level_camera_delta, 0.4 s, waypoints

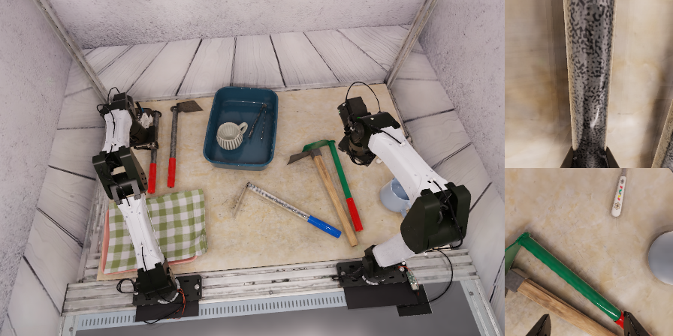R 310 795 481, 27 91 30, 76 -1 -65, 55. L -387 937 603, 17 98 12, 98 -18 8, 22. Camera 960, -2 88 48, 100 2 0

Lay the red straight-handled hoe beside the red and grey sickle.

R502500499500502501501 L502500499499501500478
